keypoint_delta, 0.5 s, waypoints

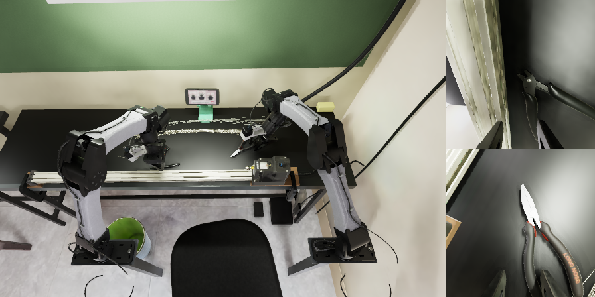R 111 886 546, -50 82 -27, -43 3 90, 37. L -254 868 449, 7 98 -21, -2 21 98, 37. Camera 909, -1 86 51, 100 2 0

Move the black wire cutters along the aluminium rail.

R497511499499501502497499511 L504526504503499503502504511
